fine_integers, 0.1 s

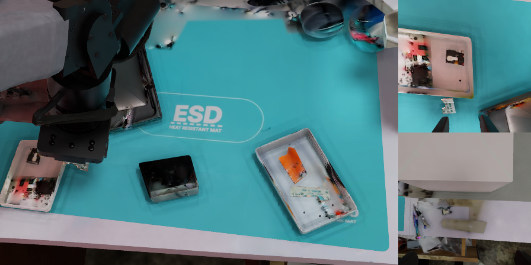R 276 -355 316, 46 2 -89, 0 -100 -2, 92. L 330 223 40, 8 28 -96, 100 -4 7, 31. Camera -2 -6 703, 45 12 -88, 6 -99 -11
27573,-35514,31605,-30295,100,-7427,9200,33028,22308,3978,-21263,-20735,-3839,3117

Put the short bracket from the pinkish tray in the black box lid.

27570,-35514,31618,-30294,98,-7433,9200,31962,22594,3224,-21055,-20801,-3296,3242
